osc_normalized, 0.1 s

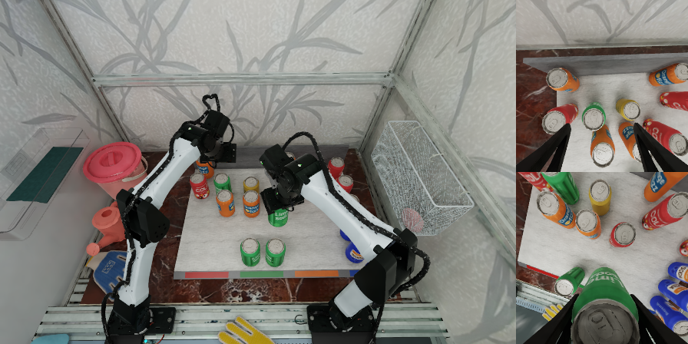R 276 -119 239, 28 12 -95, 35 -93 -1, 66. L 487 73 230, 52 -10 -85, -6 -99 8, 80. Camera -130 -57 877, 64 0 -77, -1 -100 -1

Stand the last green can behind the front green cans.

[-0.004, 0.004, -0.014, -0.004, 0.006, -0.001, -0.06, -0.002, 0.004, -0.022, 0.006, 0.013, 0.004, -0.71]
